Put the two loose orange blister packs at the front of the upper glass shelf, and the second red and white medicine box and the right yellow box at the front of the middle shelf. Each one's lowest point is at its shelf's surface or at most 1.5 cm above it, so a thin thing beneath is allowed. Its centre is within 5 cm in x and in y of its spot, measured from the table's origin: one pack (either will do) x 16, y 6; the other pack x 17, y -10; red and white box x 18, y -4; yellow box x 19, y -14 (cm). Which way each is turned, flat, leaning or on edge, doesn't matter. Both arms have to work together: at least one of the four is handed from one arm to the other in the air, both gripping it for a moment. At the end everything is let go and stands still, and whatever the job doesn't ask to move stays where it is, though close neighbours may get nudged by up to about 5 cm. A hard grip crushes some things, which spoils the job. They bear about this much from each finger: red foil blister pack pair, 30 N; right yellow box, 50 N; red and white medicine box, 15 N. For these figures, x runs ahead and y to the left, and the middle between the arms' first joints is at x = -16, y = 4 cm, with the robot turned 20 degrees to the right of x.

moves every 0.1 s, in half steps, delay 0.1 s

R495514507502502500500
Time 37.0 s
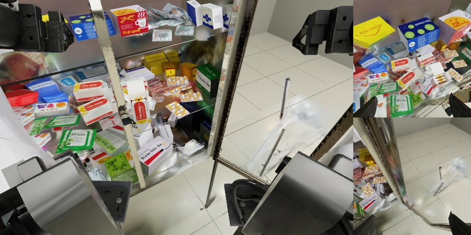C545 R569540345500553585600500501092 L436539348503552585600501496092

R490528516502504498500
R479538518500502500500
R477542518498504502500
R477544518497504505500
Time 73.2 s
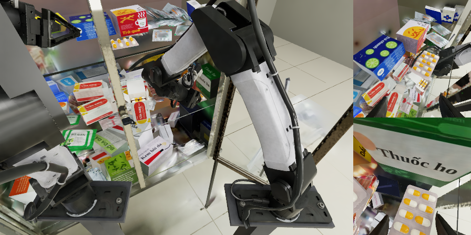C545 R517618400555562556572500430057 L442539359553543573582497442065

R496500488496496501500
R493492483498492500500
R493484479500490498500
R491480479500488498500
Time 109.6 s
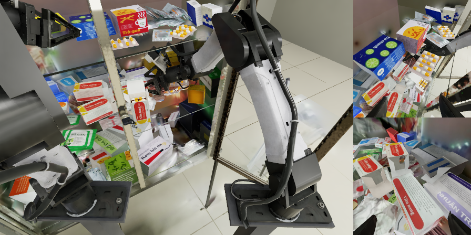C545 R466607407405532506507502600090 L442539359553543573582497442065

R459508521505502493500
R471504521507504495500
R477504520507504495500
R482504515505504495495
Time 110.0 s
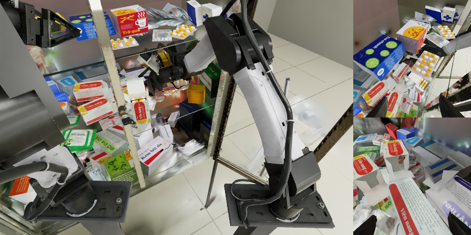C545 R462608408406534506507501600090 L442539359553543573582497442065

R486502512504504497495
R487502508504504497495
R488500504502502498495
R488502502502502498495
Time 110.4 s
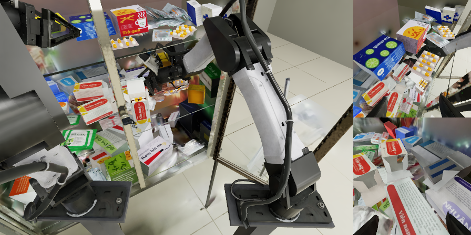C545 R461609408407535507508500600082 L442539359553543573582497442065

R488500498502502500495
R489502496502502500495
R491502493500502498495
R492504491498502498495
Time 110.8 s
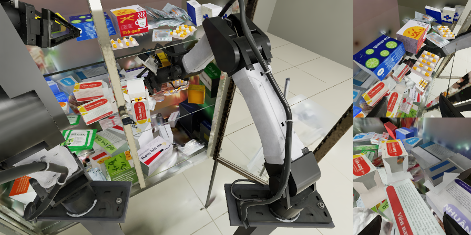C545 R460608408406534507507498600076 L442539359553543573582497442065

R494502491498502498495
R495502493500502498495
R495502493499504496495
R495502495497504496495
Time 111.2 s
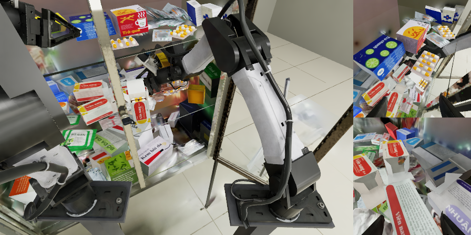C545 R460608407406534507507499600069 L442539359553543573582497442065

R497502496497504496495
R497504496497504496495
R498502498499504496495
R498502498497502496495
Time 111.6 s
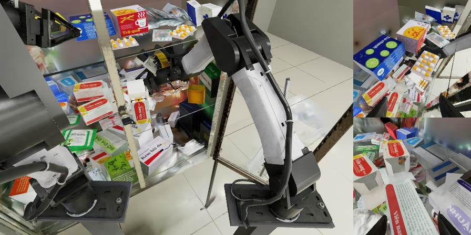C545 R460609407406534508508498600061 L442539359553543573582497442065

R498502498498502498495
R498500498498500498495
R500500500498500500495
R500500500500500500495
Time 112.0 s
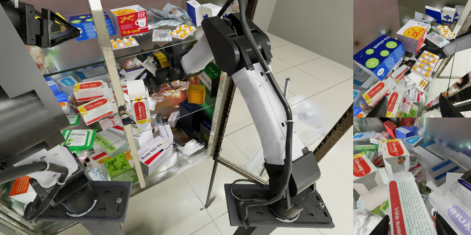C545 R460609407407535508508499600056 L442539359553543573582497442065

R500500500500500500495
R500500500500500500495
R500500500500500500495
R500500500500500500495
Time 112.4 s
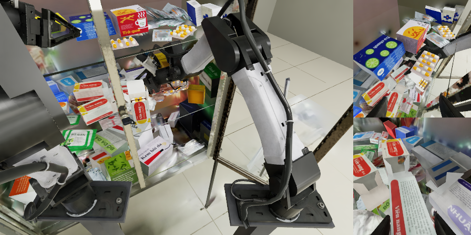C545 R460609407407535508508499600055 L442539359553543573582497442065

R498490500501500506508
R494478503502498512500
R492470503501498518500
R491460506503496522500
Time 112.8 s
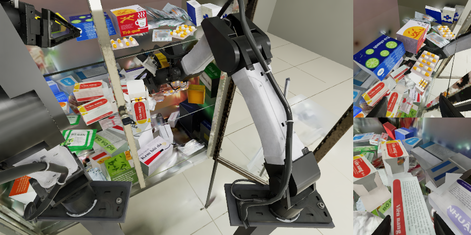C545 R459608407406533510510498600053 L442539359553543573582497442065

R494470501501496518508
R497484496498494511500
R499494496497494507500
R500494498501494504508
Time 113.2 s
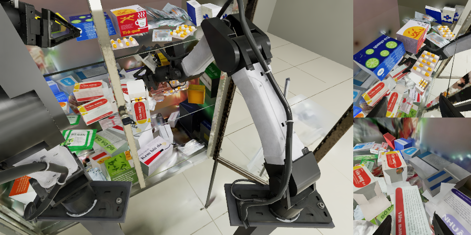C545 R458604408404527510510498599051 L442539359553543573582497442065

R500494498501494504500
R500494500503494504500
R500494500503496504508
R501496504
